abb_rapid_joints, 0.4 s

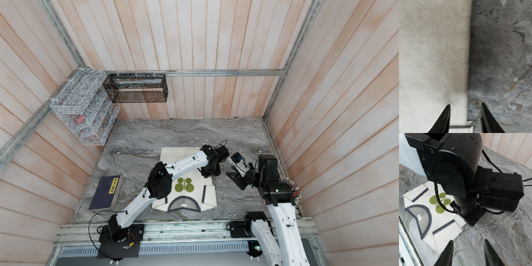R joints 0 38 49 -55 -35 -30, 192 -207 235, 57 59 -58, 72 -70 -1, 37. L joints -59 148 136 -74 1 -61, 269 -134 26, 2 -7 -100, 4 -100 7, 38. Camera -128 -61 900, 63 -1 -77, -3 -100 -1
T_ROB_R: MoveAbsJ [0.5,38.0,48.8,-55.1,-35.0,-30.1], vmax, fine, tool0;
T_ROB_R: g_MoveTo 36.6;
T_ROB_L: MoveAbsJ [-58.6,147.9,136.4,-74.3,1.0,-60.7], vmax, fine, tool0;
T_ROB_L: g_MoveTo 37.6;

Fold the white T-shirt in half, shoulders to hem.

T_ROB_R: g_MoveTo 37.7;
T_ROB_L: MoveAbsJ [-58.8,148.1,135.3,-73.8,0.5,-60.9], vmax, fine, tool0;
T_ROB_L: g_MoveTo 17.5;
